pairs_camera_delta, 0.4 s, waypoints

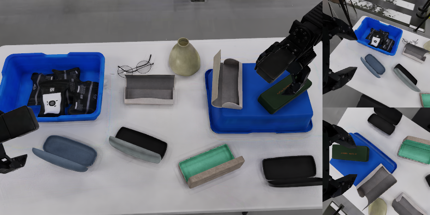R 308 -71 812, -1 40 92, -65 -70 29, 81. L -332 72 668, -1 4 100, 41 91 -3, 83. Camera 852, 0 -46 -89

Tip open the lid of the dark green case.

R: position x=+24 y=+17 z=-1 rotation rx=-6.7 ry=+4.5 rz=+4.2 grip=+1 | L: position x=+0 y=+0 z=+0 rotation rx=+0.0 ry=+0.0 rz=+0.1 grip=+1
